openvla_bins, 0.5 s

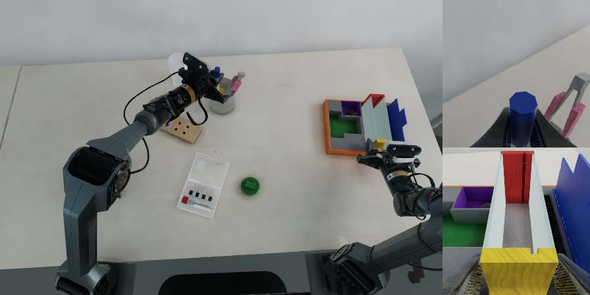R 470 -10 866, 7 -67 74, 100 7 -3, 58. L -11 -212 861, 59 -53 61, 78 58 -24, 16. Camera 860, -1 -39 -92

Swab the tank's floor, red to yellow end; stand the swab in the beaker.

128 128 128 128 128 128 150 129 133 140 128 128 128 1
